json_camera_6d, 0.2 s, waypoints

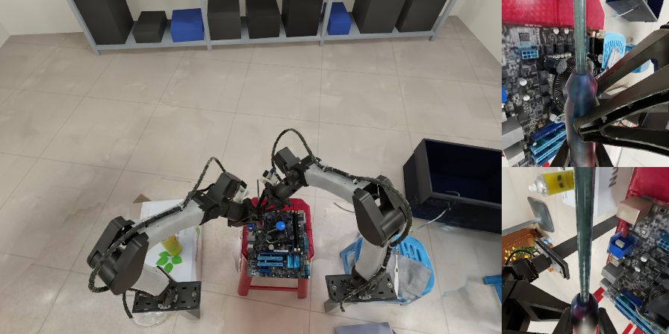R 35 142 921, -67 63 40, 71 38 59, 23. L 24 172 902, 74 36 57, 67 -43 -60, 20. Camera 1423, -2 -56 -83
{"right": {"position": [0.035, 0.142, 0.921], "rotation": [-0.223, -0.676, 0.702, 0.713, 0.378, 0.591], "gripper": 0.023}, "left": {"position": [0.024, 0.172, 0.902], "rotation": [-0.030, -0.826, 0.562, 0.671, -0.433, -0.601], "gripper": 0.020}}

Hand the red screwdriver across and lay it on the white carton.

{"right": {"position": [0.035, 0.142, 0.921], "rotation": [-0.223, -0.676, 0.702, 0.713, 0.378, 0.591], "gripper": 0.046}, "left": {"position": [0.023, 0.173, 0.901], "rotation": [-0.030, -0.827, 0.562, 0.671, -0.433, -0.601], "gripper": 0.013}}
